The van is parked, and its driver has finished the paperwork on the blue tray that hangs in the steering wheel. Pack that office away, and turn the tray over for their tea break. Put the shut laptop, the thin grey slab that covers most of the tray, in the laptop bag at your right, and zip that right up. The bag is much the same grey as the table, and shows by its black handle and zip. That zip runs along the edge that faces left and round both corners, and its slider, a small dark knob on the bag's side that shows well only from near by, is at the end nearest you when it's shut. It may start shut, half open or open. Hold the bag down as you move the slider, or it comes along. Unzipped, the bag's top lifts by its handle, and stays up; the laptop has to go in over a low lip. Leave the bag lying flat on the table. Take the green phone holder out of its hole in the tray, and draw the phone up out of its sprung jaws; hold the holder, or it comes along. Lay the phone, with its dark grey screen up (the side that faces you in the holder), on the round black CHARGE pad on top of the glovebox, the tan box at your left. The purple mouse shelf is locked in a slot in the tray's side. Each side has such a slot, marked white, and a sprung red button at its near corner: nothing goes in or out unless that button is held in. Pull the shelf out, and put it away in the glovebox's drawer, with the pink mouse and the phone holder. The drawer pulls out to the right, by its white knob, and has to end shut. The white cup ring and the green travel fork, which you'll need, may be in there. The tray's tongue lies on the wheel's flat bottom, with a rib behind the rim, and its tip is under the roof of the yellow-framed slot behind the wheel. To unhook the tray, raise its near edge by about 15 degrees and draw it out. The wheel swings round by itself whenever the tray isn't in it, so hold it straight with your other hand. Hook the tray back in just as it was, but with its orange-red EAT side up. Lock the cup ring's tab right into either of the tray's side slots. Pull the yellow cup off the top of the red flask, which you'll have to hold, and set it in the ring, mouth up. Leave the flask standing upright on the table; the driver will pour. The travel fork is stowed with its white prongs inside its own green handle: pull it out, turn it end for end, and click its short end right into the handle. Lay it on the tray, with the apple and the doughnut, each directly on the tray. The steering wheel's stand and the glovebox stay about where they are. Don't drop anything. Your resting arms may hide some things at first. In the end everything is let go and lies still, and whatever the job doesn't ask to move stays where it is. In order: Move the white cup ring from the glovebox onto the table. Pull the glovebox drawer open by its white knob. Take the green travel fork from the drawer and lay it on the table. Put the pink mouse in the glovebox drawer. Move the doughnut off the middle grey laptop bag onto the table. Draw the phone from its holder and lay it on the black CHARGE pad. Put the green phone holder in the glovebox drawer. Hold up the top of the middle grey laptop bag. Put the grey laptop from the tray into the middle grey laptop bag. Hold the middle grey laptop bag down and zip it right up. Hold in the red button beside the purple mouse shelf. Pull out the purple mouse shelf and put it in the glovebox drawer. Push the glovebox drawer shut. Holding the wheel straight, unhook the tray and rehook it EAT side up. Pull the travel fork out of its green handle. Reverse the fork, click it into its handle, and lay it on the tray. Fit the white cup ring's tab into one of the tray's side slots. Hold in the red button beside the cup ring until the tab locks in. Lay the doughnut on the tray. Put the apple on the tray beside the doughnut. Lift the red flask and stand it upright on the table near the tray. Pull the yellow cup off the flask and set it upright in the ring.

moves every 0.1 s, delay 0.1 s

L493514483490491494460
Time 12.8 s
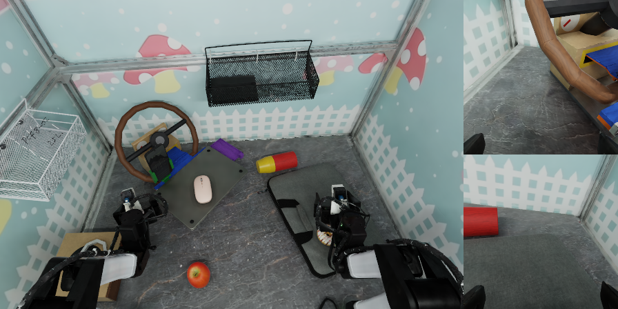C550 R579687359510517598598481493092 L410688357465528589593500537092

L486527466480483489460
L481522453477475484460
L479513447477471483476
L481505447478469482486
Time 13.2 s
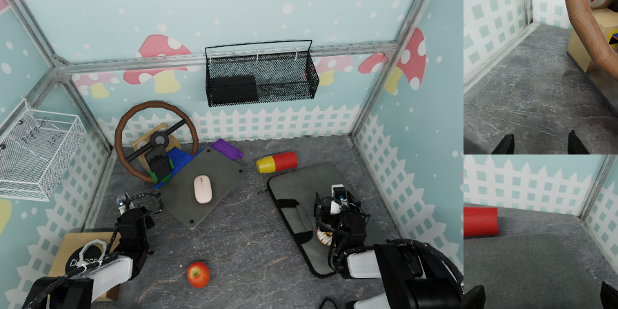C550 R579687359510517598598481493092 L407691349457544579587497549038

L481502446478469482500
L482503444477470481500
L482503442477470481500
L482500442477470481500
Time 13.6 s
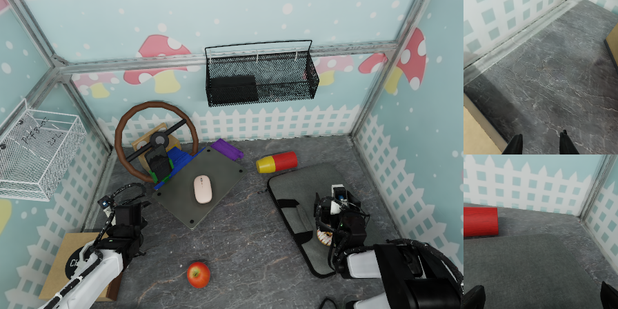C550 R579687359510517598598481493092 L402687339449564558570492571030

L485498443478470481500
L486496450481472481500
L486496456482474481500
L484504468486481487500
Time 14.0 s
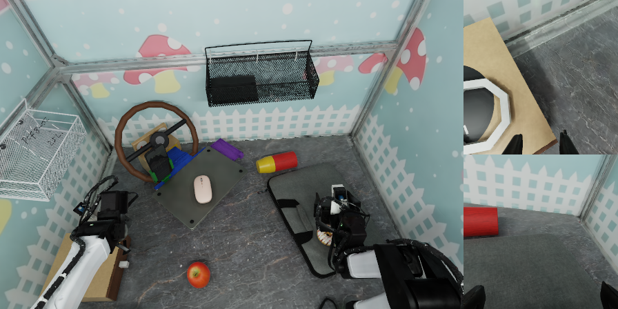C550 R579687359510517598598481493092 L395683328449580531545494589030

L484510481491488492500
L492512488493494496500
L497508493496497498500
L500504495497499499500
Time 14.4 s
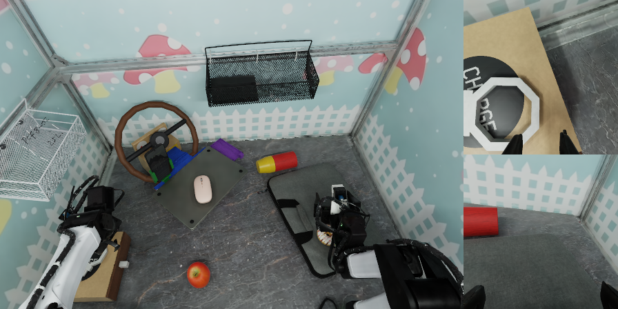C550 R579687359510517598598481493092 L389685324452586518532498595030

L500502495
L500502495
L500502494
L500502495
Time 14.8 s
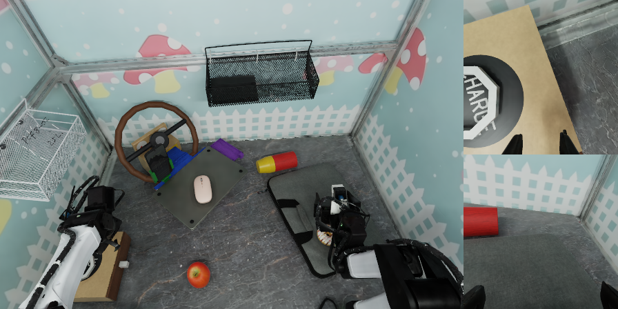C550 R579687359510517598598481493092 L390685324452586518532498595030

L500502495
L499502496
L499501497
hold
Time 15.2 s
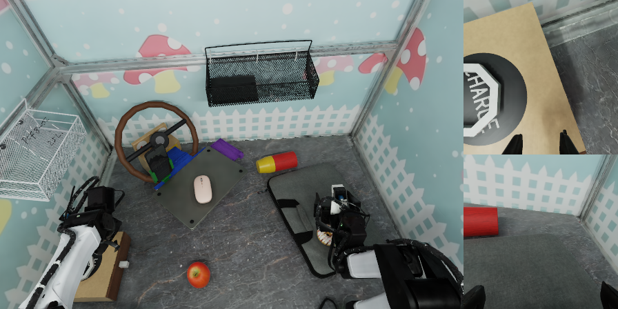C550 R579687359510517598598481493092 L390685323452586517532499595030

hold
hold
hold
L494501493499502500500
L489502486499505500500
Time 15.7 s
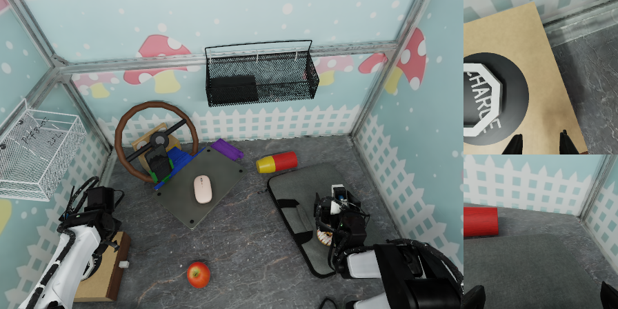C550 R579687359510517598598481493092 L389686322452587516532500595030

L482503477500505500500
L480500475503505501500
L481505484504503501500
L484512492502502501500
